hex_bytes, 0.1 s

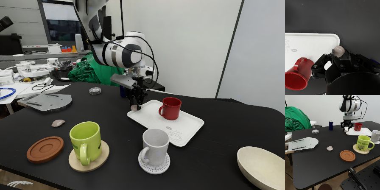R -27 361 617, 0 100 0, -73 0 68, 50. Camera 392, 1 43 90, 100 -3 0

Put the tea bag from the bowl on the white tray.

800800800800800800E39
